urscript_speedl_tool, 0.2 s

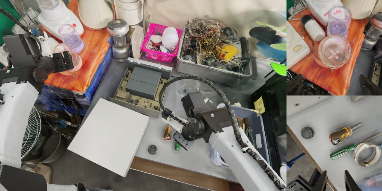R 147 580 150, -15 99 9, 68 4 73, 30. L -334 423 410, -16 56 81, 98 -3 21, 93. Camera 699, 0 86 51, 100 -1 0

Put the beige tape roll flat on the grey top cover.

speedl(in_tool([-0.049, 0.069, 0.034, 0.24, 0.11, -0.66]), a=5) # right
rq_move(167) # right
speedl(in_tool([0.000, 0.000, 0.000, 0.00, 0.00, 0.00]), a=5) # left
rq_move(0) # left
